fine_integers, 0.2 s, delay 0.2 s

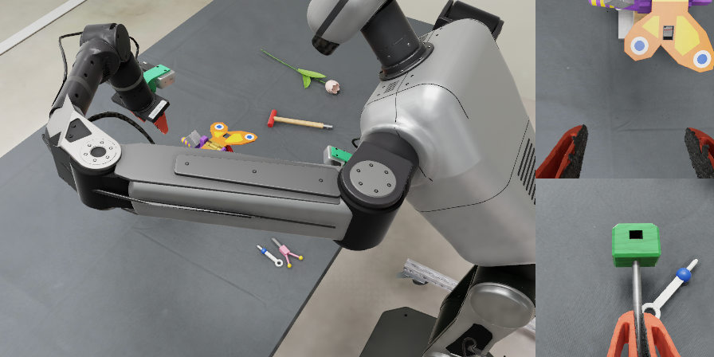R 180 -74 56, 68 36 -64, 46 -89 0, 4. L 488 129 276, 0 -27 -96, -100 8 -3, 54. Camera -115 694 983, 34 -58 -74, -86 -50 0
18002,-7438,5598,-25956,-6353,-12233,411,48839,12917,27639,19961,-21601,3067,5353

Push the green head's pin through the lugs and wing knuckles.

18737,-6989,6407,-24872,-14191,-13752,0,48823,12924,27633,19964,-21612,3062,5430
